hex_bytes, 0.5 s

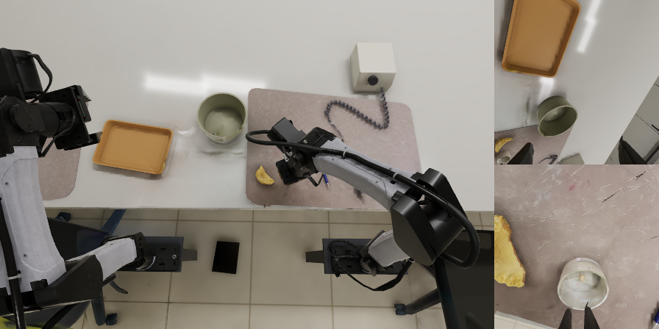R 124 815 230, -2 100 6, 93 0 38, 8. L -328 554 279, 1 87 49, -25 -47 85, 65. Camera 871, -1 95 30, 100 1 0

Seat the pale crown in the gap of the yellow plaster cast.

7F97F98348117E6802EAC8008008008008008004C2
